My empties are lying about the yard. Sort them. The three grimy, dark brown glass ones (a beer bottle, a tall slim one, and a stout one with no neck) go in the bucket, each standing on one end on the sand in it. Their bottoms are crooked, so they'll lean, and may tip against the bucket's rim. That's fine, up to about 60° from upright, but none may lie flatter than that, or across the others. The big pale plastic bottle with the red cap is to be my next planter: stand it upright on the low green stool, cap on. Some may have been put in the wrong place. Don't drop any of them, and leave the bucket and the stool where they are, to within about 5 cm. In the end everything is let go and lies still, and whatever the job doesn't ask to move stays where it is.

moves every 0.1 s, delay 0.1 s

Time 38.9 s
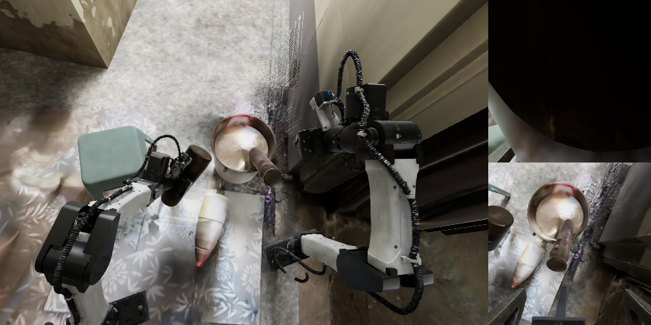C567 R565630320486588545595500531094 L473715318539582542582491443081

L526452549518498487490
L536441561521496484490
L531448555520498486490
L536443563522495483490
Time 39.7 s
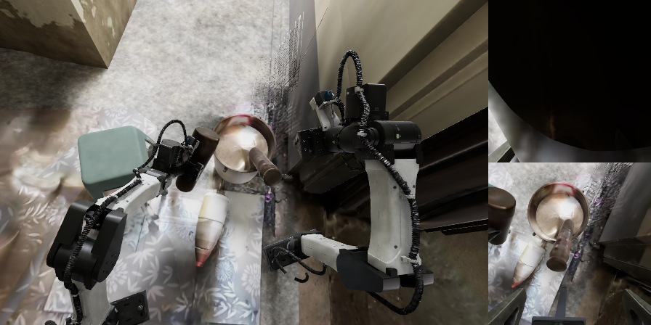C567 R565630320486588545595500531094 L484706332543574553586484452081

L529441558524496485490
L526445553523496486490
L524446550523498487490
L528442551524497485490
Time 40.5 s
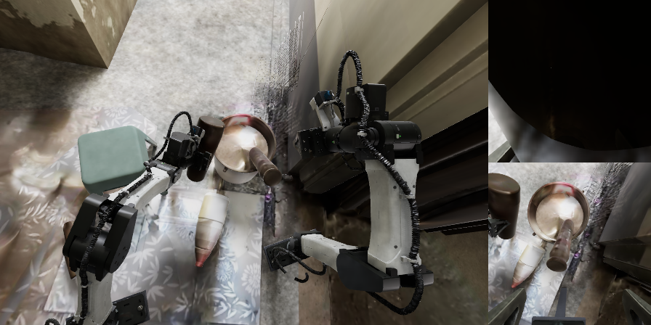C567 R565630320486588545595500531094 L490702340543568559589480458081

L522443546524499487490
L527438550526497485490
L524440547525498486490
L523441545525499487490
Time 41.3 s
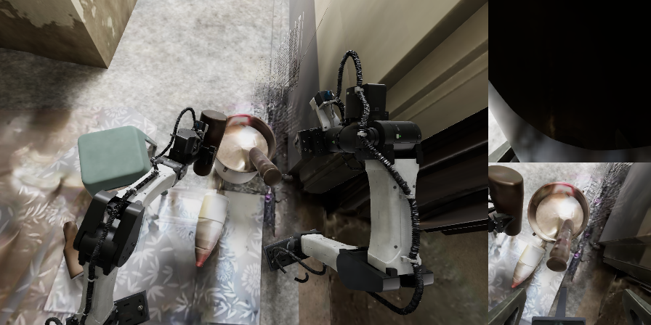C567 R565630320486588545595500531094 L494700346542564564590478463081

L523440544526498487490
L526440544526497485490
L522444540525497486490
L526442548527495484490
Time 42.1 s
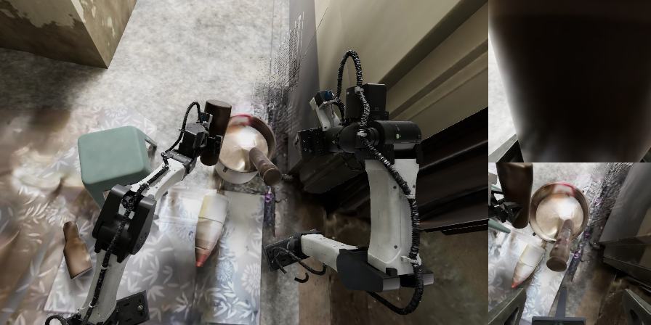C567 R565630320486588545595500531094 L498700360538555574593476471081

L537442537529498481490
L538441535529499481490
L537440532529501481490
L537438522527504481490
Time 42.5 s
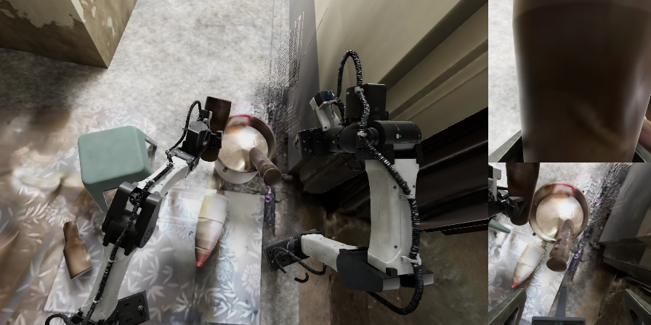C567 R565630320486588545595500531094 L498702365534552578594477475081

L538436518526505482490
L538436517525505483490
L538436517525506483490
L538436517525506483490
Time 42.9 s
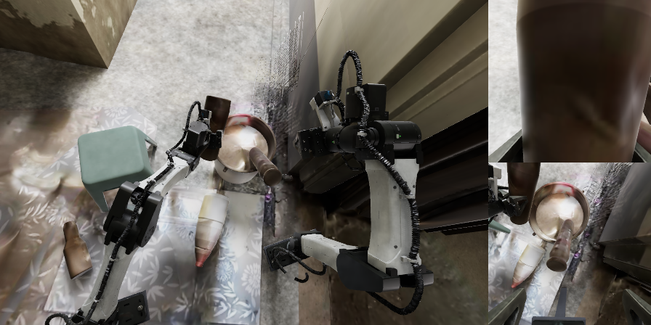C567 R565630320486588545595500531094 L498702365533551579594477476081

L537437516525506483490
L537436515525506483490
L537436515525506483490
L537436514524506483490
L537436514524507483490
L537436514524507483490
L500500500500500500490
hold
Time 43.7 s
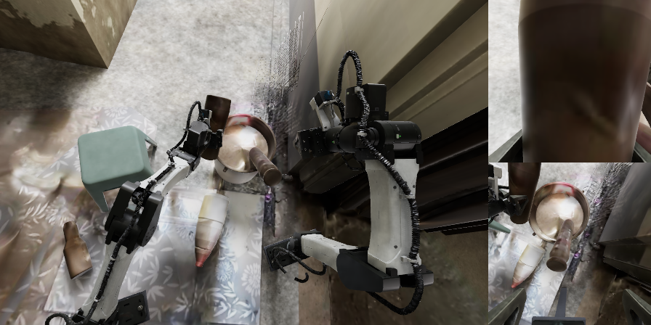C567 R565630320486588545595500531094 L498702366532551580594477476081

L502499500
L504492503504501498490
L505486507507501497490
L505485507507501497490
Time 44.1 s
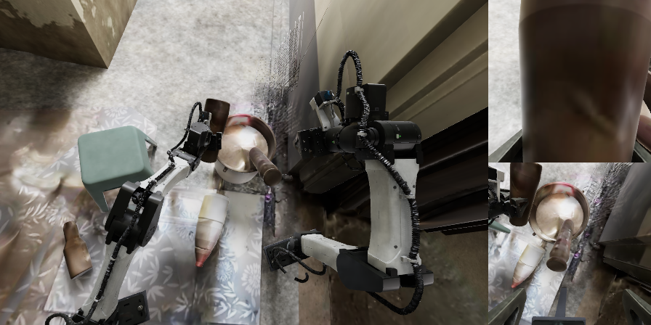C567 R565630320486588545595500531094 L497705364531556577595477478081

L505485507507501497490
L504475503507501497490
L502465500507501497490
L500451496507501497490
L498437493508502497490
L500419493512503497490
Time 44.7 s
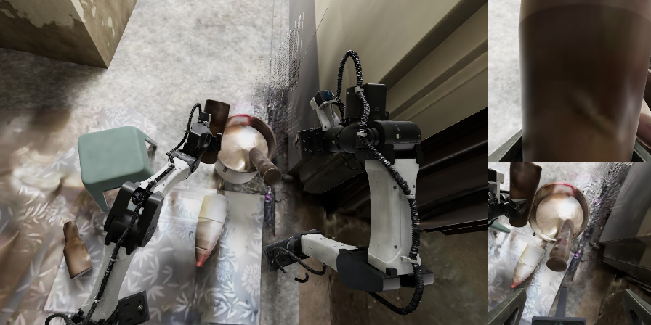C567 R565630320486588545595500531094 L498706361532557576595477478081

L498418500513503496490
L495423508514501496490
L494421508516501496490
L499423504519503497490
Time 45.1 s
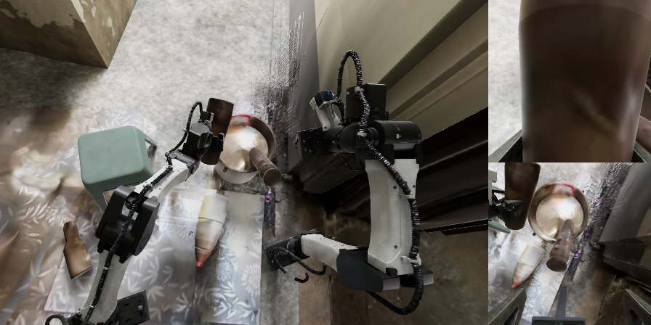C567 R565630320486588545595500531094 L500696359535554577593475474081

L506419502522505497490
L506423505522505497490
L504427508520503496490
L511426507523504495490
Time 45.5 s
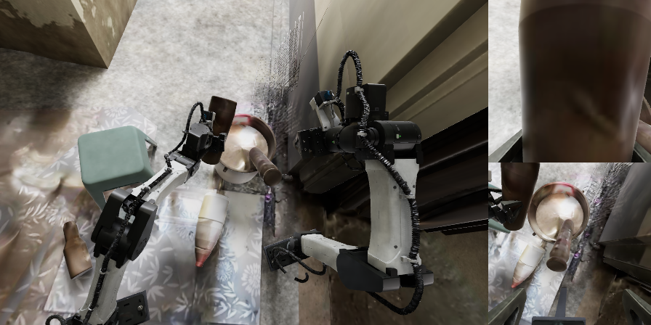C567 R565630320486588545595500531094 L503691357539549578592476468081

L517426506525505495490
L513429506524504496490
L521430507526505495490
L526434507528505495490
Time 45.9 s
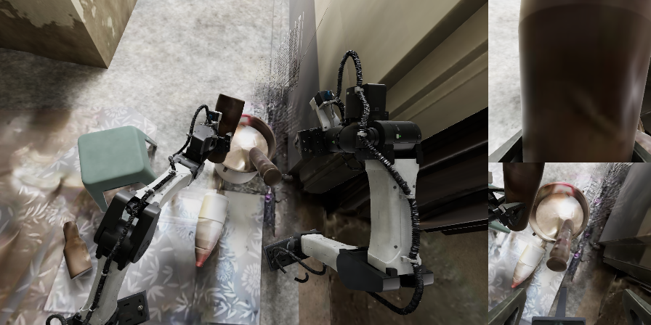C567 R565630320486588545595500531094 L510686356544541580590478462081

L531442509529506494490
L535452511530506494490
L534471516530506494490
L530488519528505495490
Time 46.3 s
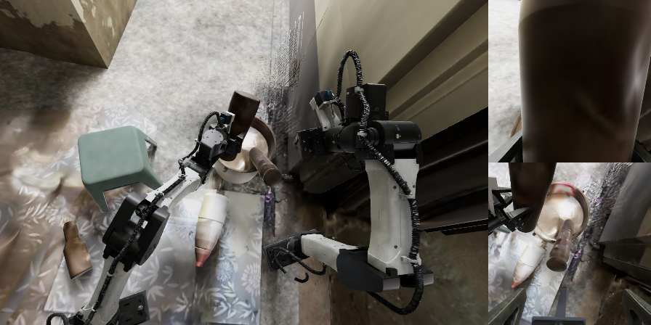C567 R565630320486588545595500531094 L523681356553524581585482450081

L514485517523502496490
L504486519521501496490
L500482521521500495490
L499467523522499493490
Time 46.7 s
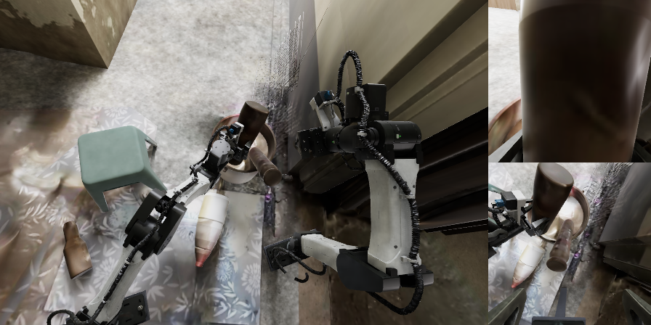C567 R565630320486588545595500531094 L529695357557521580582485445080

L496472521520498494490
L494476519518498495490
L494478520517498495490
L492474517516498495490
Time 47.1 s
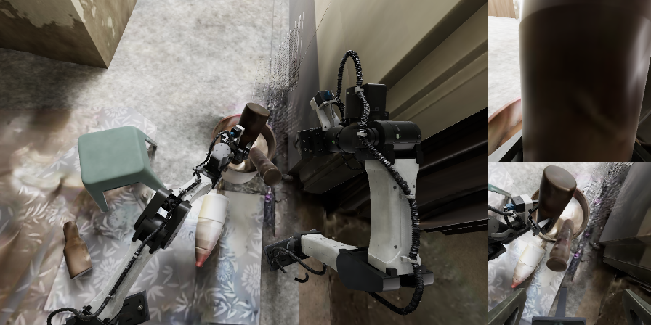C567 R565630320486588545595500531094 L531701359558516580582487444080

L491474515515498496490
L491471515515497495490
L492468516516497495490
L492467516516497495490
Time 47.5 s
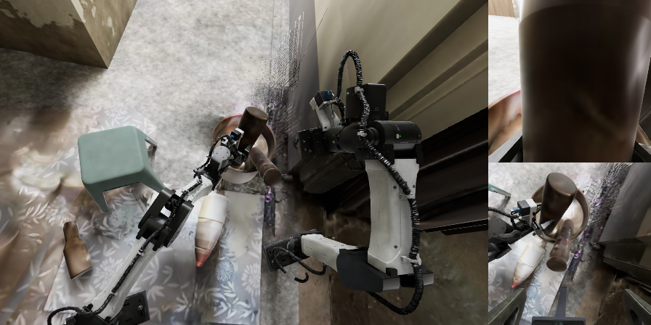C567 R565630320486588545595500531094 L531707359558516580582487444080

L492467515515497495490
L492466514515497495490
L492466514515497495490
L492467514515497495490
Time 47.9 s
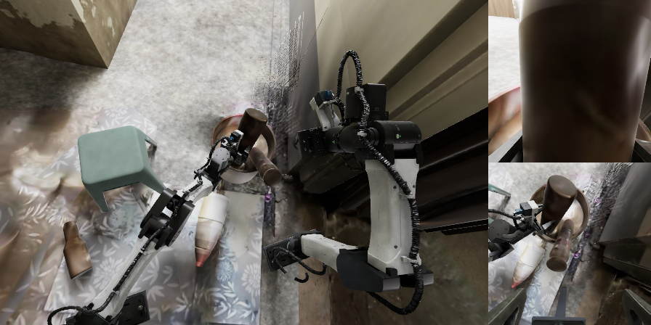C567 R565630320486588545595500531094 L531710359558516580582487444080

L492465514515497496490
L492463514514497496490
L492460514514497496490
L492460514514497496490
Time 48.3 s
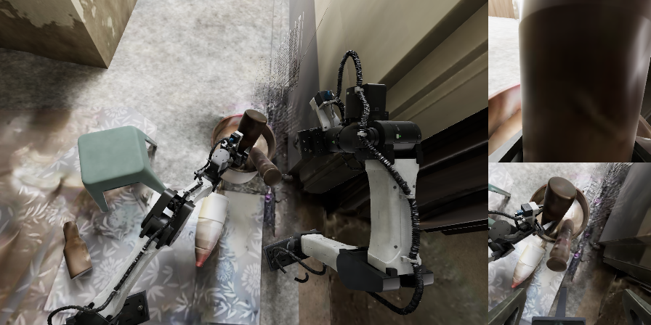C567 R565630320486588545595500531094 L531711359558515580582487444080

L492460514514497496490
L492460514514497496490
L492463513513497496490
L493470509511498496490
L494480506507498497490
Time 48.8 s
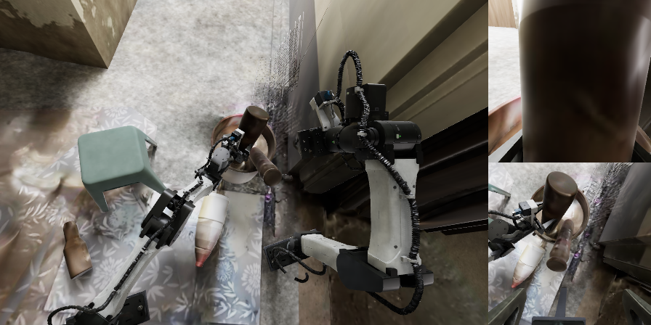C567 R565630320486588545595500531094 L532703361558507581581490442080

L493490505504498498490
L495496504
L497499502
hold
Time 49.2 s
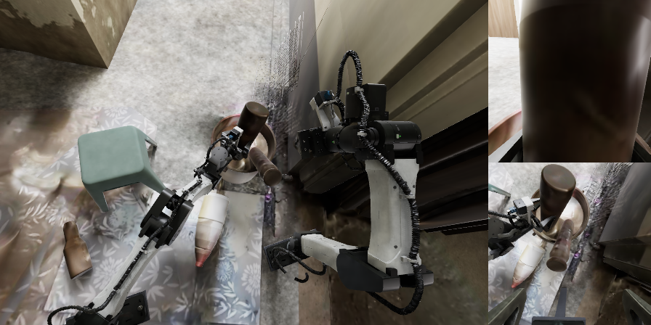C567 R565630320486588545595500531094 L531701362558503582582491443080

hold
L501501499
hold
L501501499
hold
L497509498497500501490
L492517496495499502490
L490524494493499503490
L487531492492499503490
L487529493493499503490
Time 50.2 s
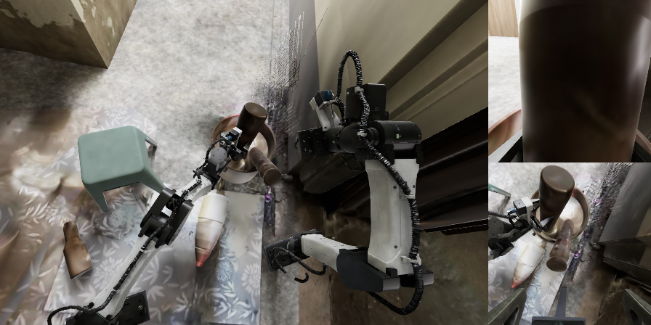C567 R565630320486588545595500531094 L529705361557506582582491443080

L487522495495499501490
L487514493497499500490
L486511488
L486510484
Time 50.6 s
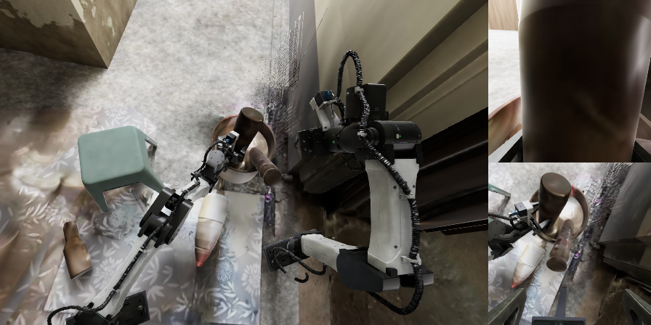C567 R565630320486588545595500531094 L526710359556508582583490445080

L486503483
L486503482495500502490
L486503483494500502490
L489506486493501503490
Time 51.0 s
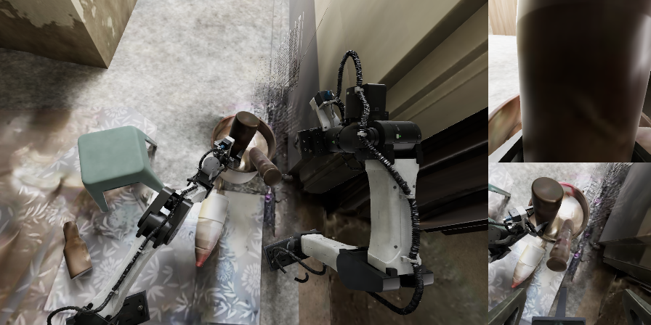C567 R565630320486588545595500531094 L523708355556503583583491445080

L490510487492501503490
L490512487492501504490
L489513487491501504490
L490514489491501504490
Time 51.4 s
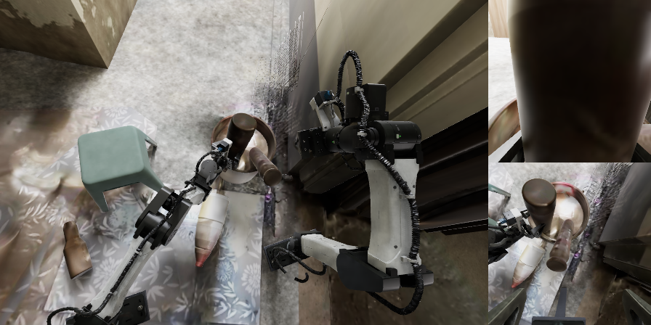C567 R565630320486588545595500531094 L521707352556501583583491445080

L490515489491500504490
L489516488491501504490
L489516487490501504490
L490517489490501505490
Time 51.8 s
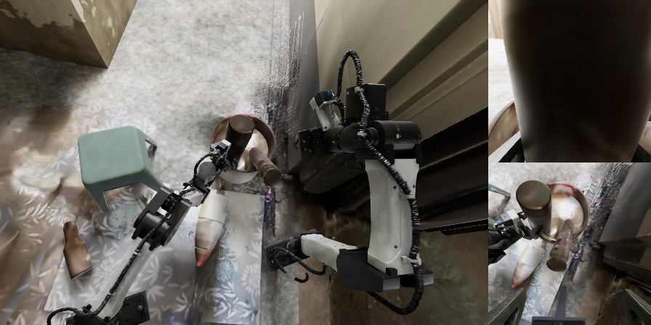C567 R565630320486588545595500531094 L520706351556500583583491445080

L492518492490501505490
L492519493490501505490
L493519494490501505490
L493519494490501505490
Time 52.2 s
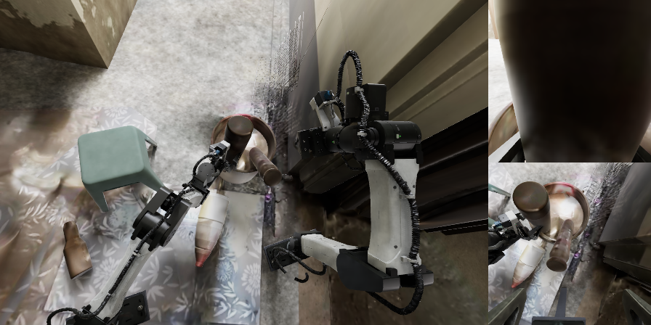C567 R565630320486588545595500531094 L520706350556500583583491445080

L493519494490501505490
L494519495490500504490
L495520496491500504490
L496520498491500504490
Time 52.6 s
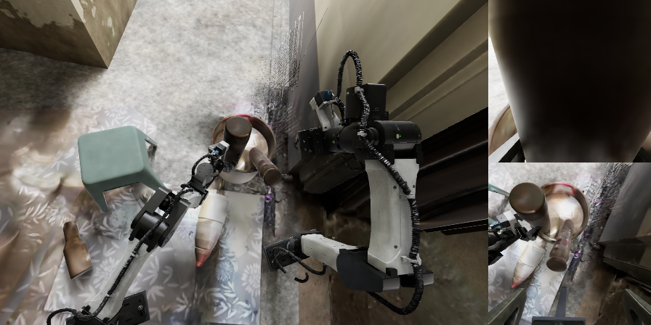C567 R565630320486588545595500531094 L519705349556503583582491444080

L497520499492500504490
L497518499493500503490
L498514499495499502490
L499510499497499501490
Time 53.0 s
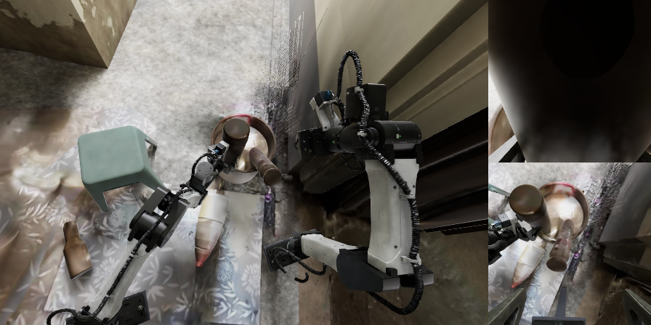C567 R565630320486588545595500531094 L518708349556508582582489444080

L499507499
L500507499
L500507499
L500507499
L500507499
L500507499
L500506499
L500506499
L500506499
L500506499
L500506499
L500506499
L500506499
L500505499
L500505499
L500505499
L500505499
L500505499
L500505499
L503497503
L505489507
L503487516498498499490
L500485525498496497490
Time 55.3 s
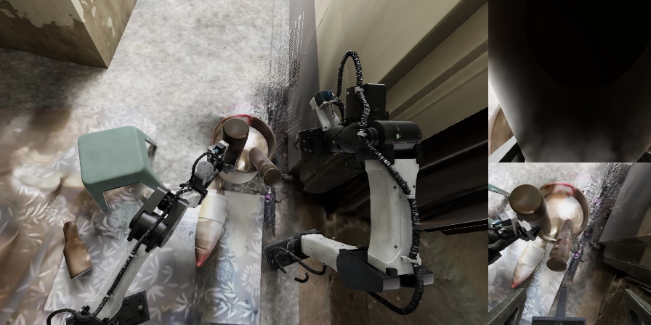C567 R565630320486588545595500531094 L519708350556510582583488445080

L496485530498494494490
L492484533500492492490
L488482535503491490490
L485481536505489489490
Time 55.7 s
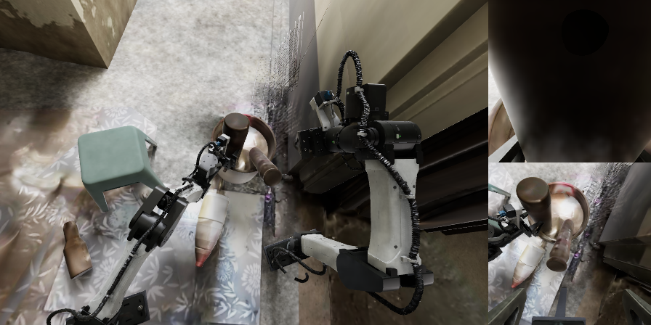C567 R565630320486588545595500531094 L518710356551518584586483451080

L483482536505489488490
L483482535504488488490
L483484535504489489490
L483485532504490490490
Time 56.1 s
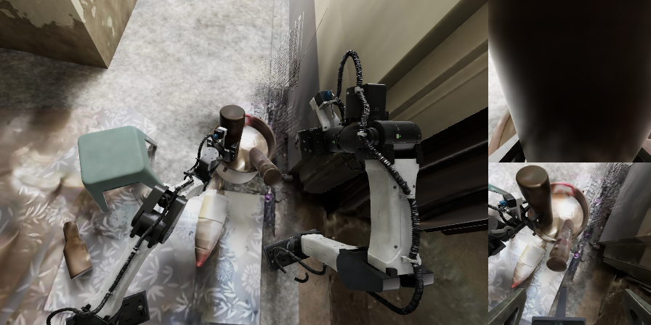C567 R565630320486588545595500531094 L516710364544517588588476460080

L485487529505492491490
L487487521505494492490
L489489518506495493490
L490491516506496494490
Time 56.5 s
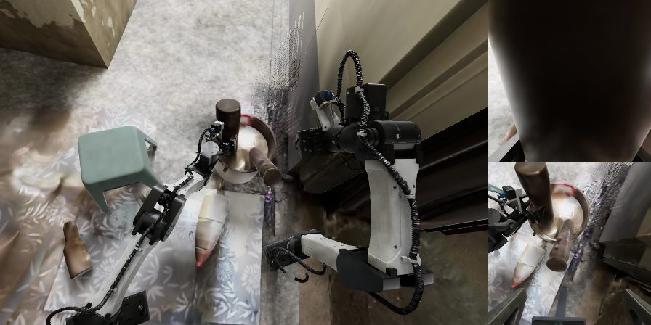C567 R565630320486588545595500531094 L514710369540517590589472465080

L490492517507497495490
L490494516506497496490
L490496516506498496490
L490497515505498496490
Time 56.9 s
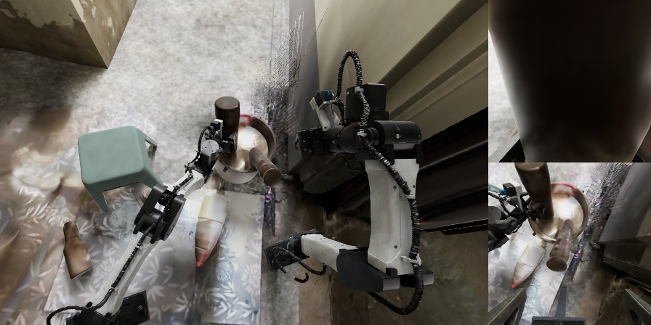C567 R565630320486588545595500531094 L513710372539515591590471466080

L490498513505498496490
L491498510504498497490
L491498508504499497490
L492498506504499497490
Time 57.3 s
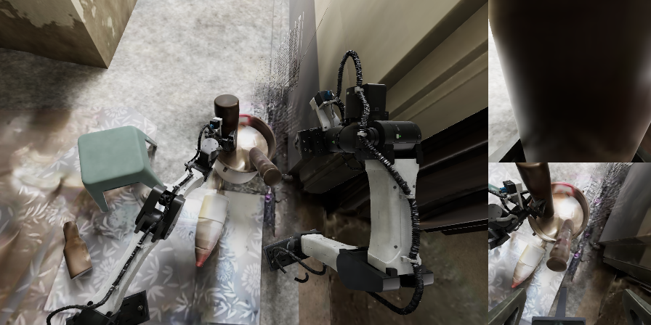C567 R565630320486588545595500531094 L513710374539515591590471467080

L492497506504499497490
L492498506504499497490
L491498506504499497490
L493498505504499498490
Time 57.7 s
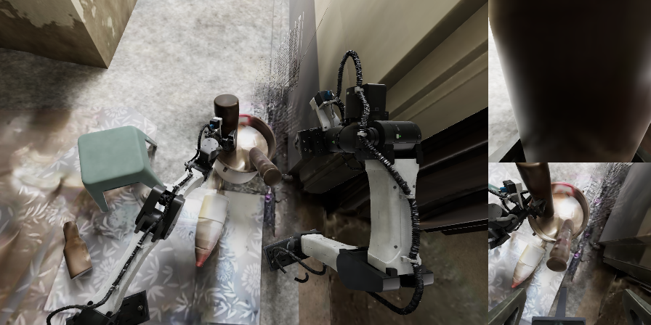C567 R565630320486588545595500531094 L512710375539514591589470467080

L494498504504499498490
L496498502503500499490
L498498501
L499498500
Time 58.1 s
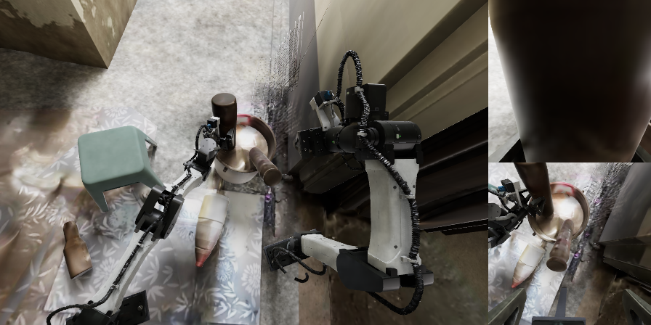C567 R565630320486588545595500531094 L511710376538511592589469467080

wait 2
L500502499
L500505499
L499506496
L498507493500502500490
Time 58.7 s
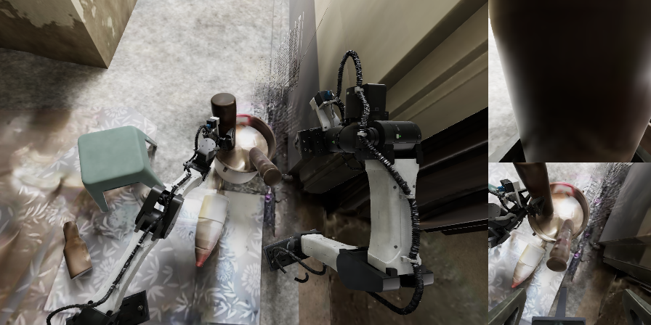C567 R565630320486588545595500531094 L511710376538510592589469466080

L497508490500503500490
L497509488499504501490
L498510490497503502490
L498511490494503503490
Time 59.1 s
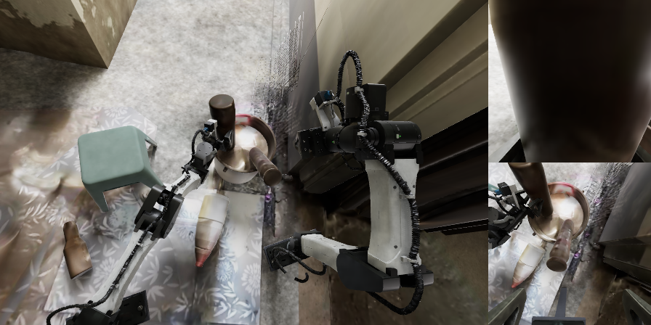C567 R565630320486588545595500531094 L509709373540502591587468462080

L499513490493503503490
L500513492492503504490
L501513492492503504490
L502514492492503504490
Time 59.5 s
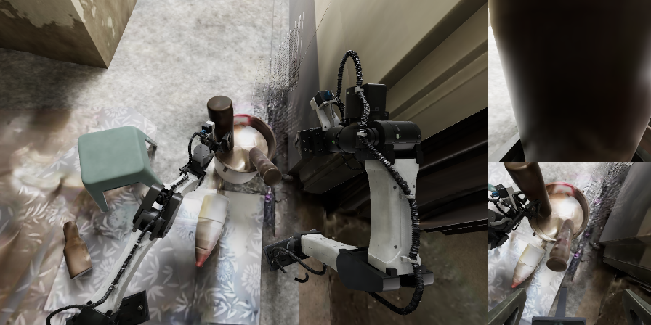C567 R565630320486588545595500531094 L508709372542501591586468461080

L502514493492503504490
L503514494492503504490
L503514495491502504490
L504514495491502504490
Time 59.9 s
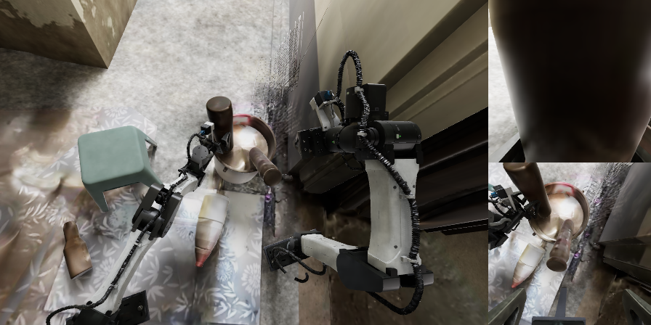C567 R565630320486588545595500531094 L507709371542500591586468460080

L504514496491502504490
L504514496491502504490
L504514496491501504490
L504514497492501504490
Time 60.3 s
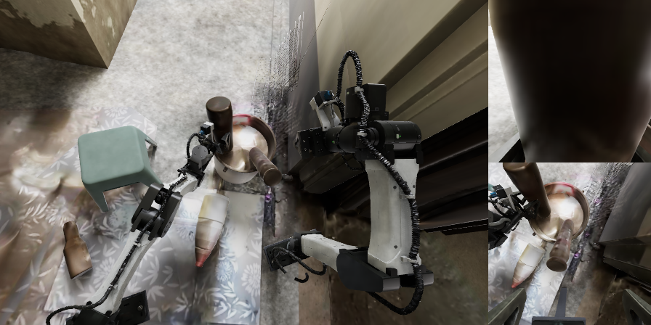C567 R565630320486588545595500531094 L507709371542502591586468460080

L505514497493501504490
L505514498494501503490
L504513497495501502490
L504512497496501502490
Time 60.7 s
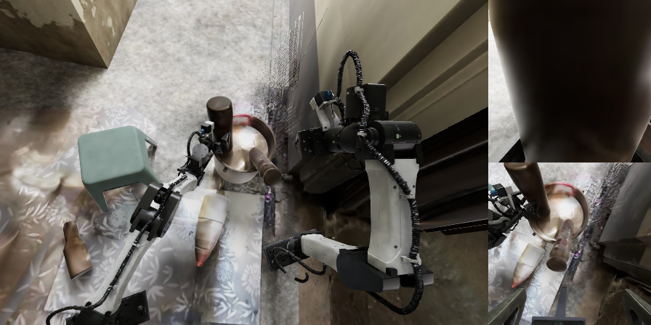C567 R565630320486588545595500531094 L507709371542505590587468461080

L504511497497501501490
L502511497497501501490
L501510498497501501490
L500510498
L501510498
L501509498
L501509498
L500509499
L500509499
L500509498
L501509498
L501508498
L500508499
L500508499
L499508499
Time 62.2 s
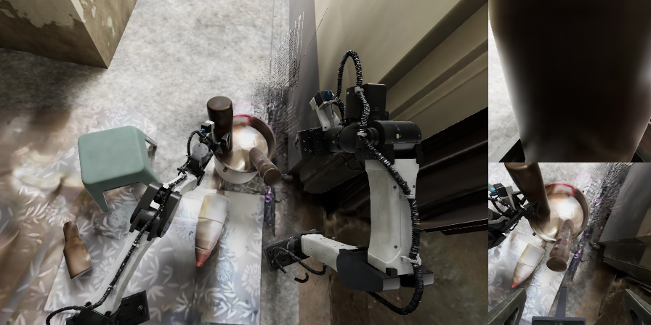C567 R565630320486588545595500531094 L507709371543506590587469461080

L500508499
L500508499
L500508499
L500500499
L500493499499500501490
L500487499
L499481500501500499490
L500478504504500498490
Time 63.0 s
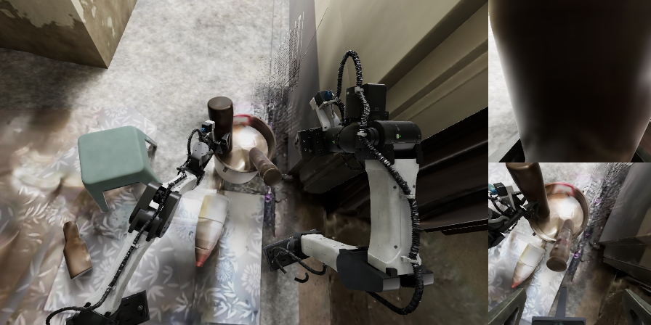C567 R565630320486588545595500531094 L507710370543510590587469462080

L501476506507500496490
L503476509510501495490
L504477511512501494490
L504483511512501493490
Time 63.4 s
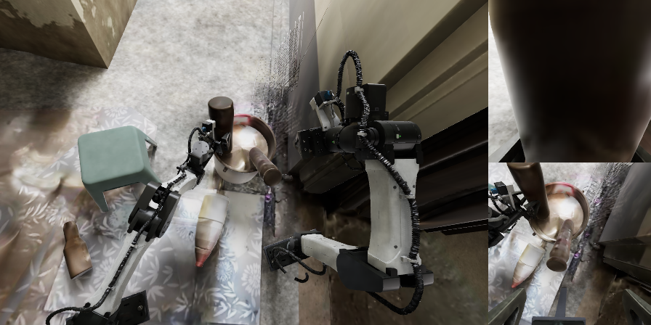C567 R565630320486588545595500531094 L508710371544512589587469461080

L503486508513501493490
L502486505512501493490
L501489502511501494490
L501491501510500494490
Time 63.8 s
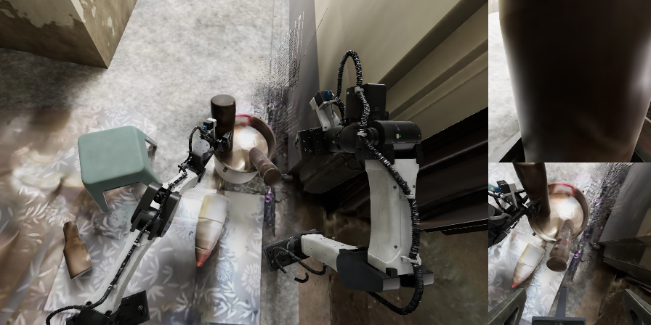C567 R565630320486588545595500531094 L509710373545508589586469459080

L500493501510500494490
L500496500509500495490
L499499500508500495490
L499499499508500495490
